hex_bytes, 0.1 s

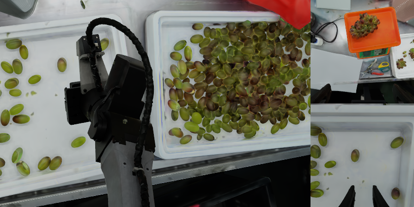R 262 975 9, -3 95 31, 99 -2 16, 29. L -300 668 -114, -1 88 47, 100 -2 4, 93. Camera 1054, 39 92 -2, 92 -39 0

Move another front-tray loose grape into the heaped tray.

80D7EE84E7F880E809AE9800800800800800800000
